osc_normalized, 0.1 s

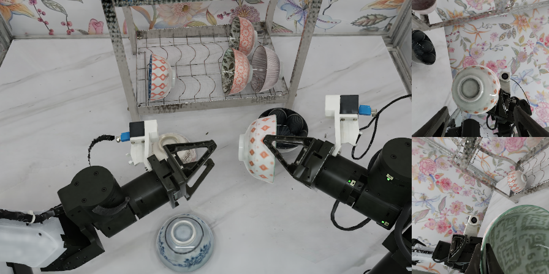R 190 -108 254, 63 77 -8, 35 -37 -86, 6. L 189 -10 216, 53 -85 9, -20 -2 98, 77. Camera -123 -3 708, 58 -1 -81, -1 -100 0

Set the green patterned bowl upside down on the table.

[-0.002, -0.001, 0.024, 0.018, -0.024, 0.005, 1.00, 0.000, 0.000, 0.000, -0.006, -0.005, -0.003, -0.66]
